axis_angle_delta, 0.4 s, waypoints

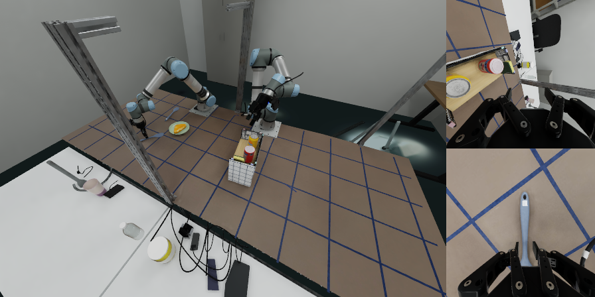R 658 -566 38, 0 0 -100, -57 -82 0, 36. L 545 329 432, 80 -18 -57, 55 -18 82, 80. Camera 1221 500 955, -60 -30 -74, -45 89 1

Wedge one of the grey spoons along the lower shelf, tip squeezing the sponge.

right position: 0.0 0.0 -2.2; rotation: 0.48 0.78 0.41 0.2; gripper: 3.6
left gripper: 8.0
